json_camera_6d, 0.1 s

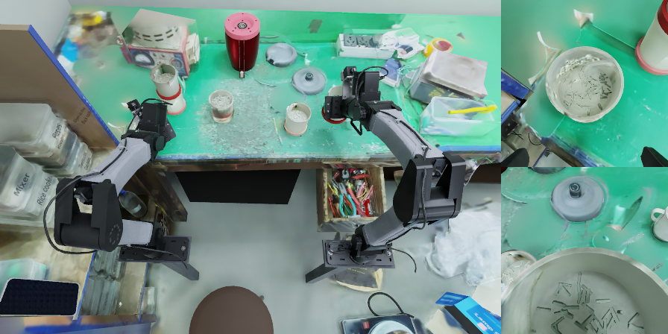R 287 -203 917, -7 -30 95, 100 -7 5, 83. L -329 -106 916, -40 -20 89, 84 -48 27, 91. Camera 892, 1 -46 -89
{"right": {"position": [0.287, -0.203, 0.917], "rotation": [-0.049, -0.953, -0.300, 0.997, -0.067, 0.048], "gripper": 0.083}, "left": {"position": [-0.329, -0.106, 0.916], "rotation": [-0.374, -0.855, -0.359, 0.835, -0.479, 0.271], "gripper": 0.091}}

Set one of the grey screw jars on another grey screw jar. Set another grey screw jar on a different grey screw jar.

{"right": {"position": [0.285, -0.205, 0.919], "rotation": [-0.057, -0.952, -0.301, 0.996, -0.075, 0.051], "gripper": 0.081}, "left": {"position": [-0.329, -0.106, 0.916], "rotation": [-0.374, -0.855, -0.359, 0.835, -0.479, 0.271], "gripper": 0.092}}
